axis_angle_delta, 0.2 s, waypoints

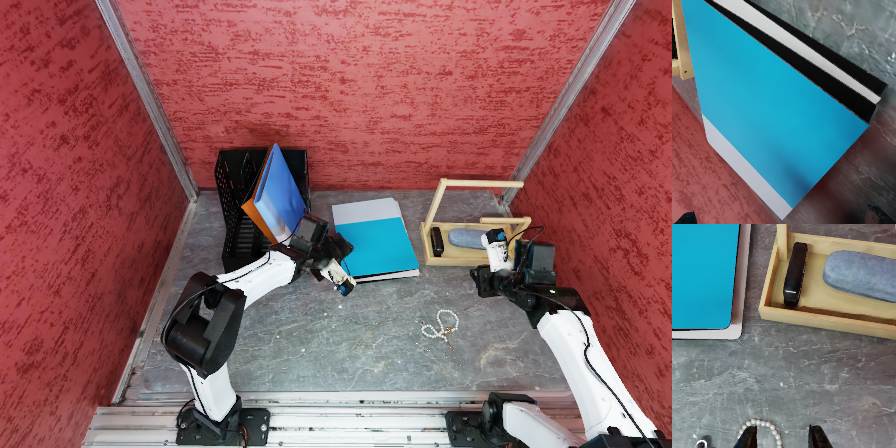R 308 -299 196, 67 12 -73, 16 -99 -1, 27. L 398 43 118, 46 -54 -70, -31 64 -70, 84. Camera -110 66 895, 63 -1 -78, 0 -100 2

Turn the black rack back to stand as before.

right position: 0.0 0.0 0.0; rotation: -0.43 -0.74 0.51 0.1; gripper: 2.6
left position: -0.9 1.6 1.1; rotation: -0.05 0.40 0.92 10.8; gripper: 7.8
